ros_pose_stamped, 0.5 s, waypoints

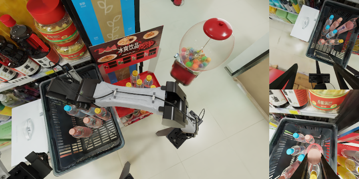R 467 40 308, 68 -6 -73, -12 -99 -3, 28. L 276 280 424, 44 2 -90, 3 -100 0, 92. Camera 140 3 830, 28 -24 -93, -66 -75 0
right_pose: {position: {x: 0.4665, y: 0.0396, z: 0.3082}, orientation: {x: 0.928, y: -0.062, z: 0.368, w: 0.010}}
right_gripper: {position: 0.0281}
left_pose: {position: {x: 0.2762, y: 0.2803, z: 0.4236}, orientation: {x: -0.974, y: -0.015, z: -0.225, w: 0.005}}
left_gripper: {position: 0.0922}

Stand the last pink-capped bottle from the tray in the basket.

right_pose: {position: {x: 0.4830, y: 0.0378, z: 0.2448}, orientation: {x: 0.914, y: -0.090, z: 0.395, w: 0.026}}
right_gripper: {position: 0.0120}
left_pose: {position: {x: 0.2762, y: 0.2802, z: 0.4239}, orientation: {x: -0.974, y: -0.015, z: -0.226, w: 0.005}}
